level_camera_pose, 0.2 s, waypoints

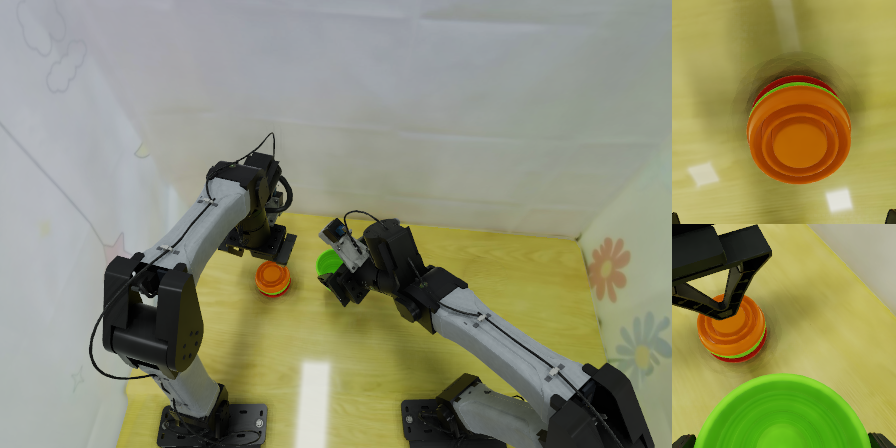R 5 693 345, -62 63 47, 61 1 79, 77. L -147 729 381, 1 100 -1, 97 -1 -25, 92. Camera 852, 1 84 54, 100 -1 0
R501673336438563547561501579077 L463682345501600499597499475092

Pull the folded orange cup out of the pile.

R501673336439563548561500579063 L465689344500600498597499475092
